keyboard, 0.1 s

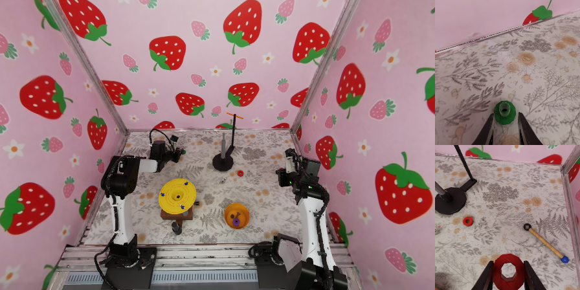R 285 690 419, -9 66 74, 99 0 12, 34. L -232 849 665, 42 50 76, 87 0 -49, 27. Camera 898, -1 77 64, 100 1 0

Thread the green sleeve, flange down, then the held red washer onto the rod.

R> x6 L> d2 f4 w4
